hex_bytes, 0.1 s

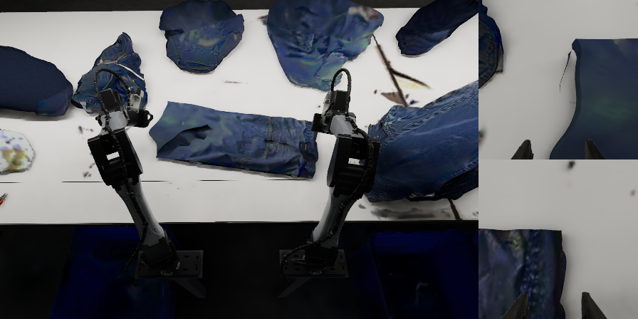R 310 862 682, 1 82 58, 99 9 -14, 42. L -381 864 734, 25 70 67, 96 -11 -24, 43. Camera 952, -1 85 52, 100 1 0

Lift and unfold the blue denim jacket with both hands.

7FA80581D8008008008D27FE7F38228008008008CD
